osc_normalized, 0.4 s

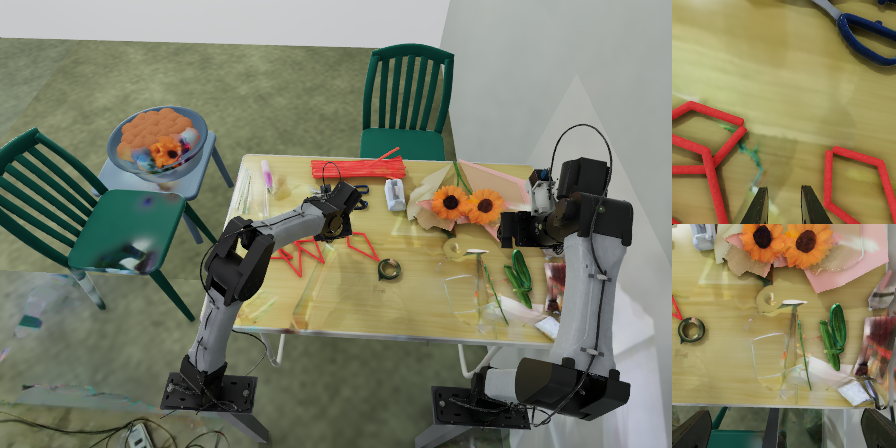R 273 -353 317, 46 1 -89, 1 -100 0, 92. L 441 48 58, 47 0 -88, 18 -98 10, 22. Camera -185 1 985, 57 3 -82, 5 -100 -1

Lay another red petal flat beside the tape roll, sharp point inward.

[0.000, 0.000, 0.000, 0.000, 0.000, 0.000, -1.00, -0.033, 0.128, -0.049, 0.080, -0.124, 0.142, 0.51]
